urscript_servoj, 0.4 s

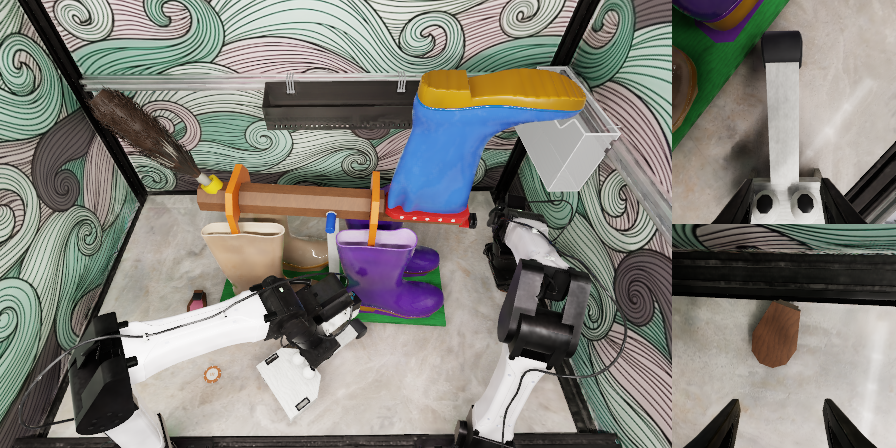R joints -17 112 86 -54 15 69, 378 -458 78, 9 -29 -95, -100 -6 -8, 61. L joints -61 98 79 -57 -2 -7, 188 -14 124, 16 -20 -97, -80 -60 -1, 48. Camera -127 -56 888, 64 1 -77, 0 -100 -1
servoj([-0.2888, 1.9496, 1.4962, -0.9444, 0.2605, 1.2109]) # right
rq_move(88) # right
servoj([-1.0724, 1.7049, 1.3840, -0.9982, -0.0436, -0.1221]) # left
rq_move(124) # left

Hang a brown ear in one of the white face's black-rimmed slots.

servoj([-0.2551, 2.1126, 1.6911, -1.0779, 0.4271, 1.4398]) # right
rq_move(85) # right
rq_move(122) # left
